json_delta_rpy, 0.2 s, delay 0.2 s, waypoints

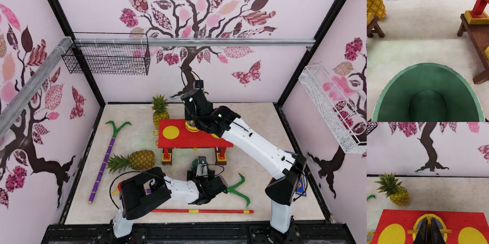R 415 7 336, 87 6 -49, 5 -100 -2, 6. L 273 -20 41, 86 1 -51, -1 -100 -2, 78. Camera -118 65 880, 63 -1 -77, -1 -100 0

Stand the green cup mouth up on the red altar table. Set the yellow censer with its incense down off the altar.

{"right": {"position": {"x": -3.6, "y": -33.5, "z": 42.8}, "rotation": {"roll": 0.5, "pitch": -0.4, "yaw": -0.2}, "grip": 0.00}, "left": {"position": {"x": -28.0, "y": -9.1, "z": 55.5}, "rotation": {"roll": -1.7, "pitch": -0.9, "yaw": 0.5}, "grip": 0.40}}
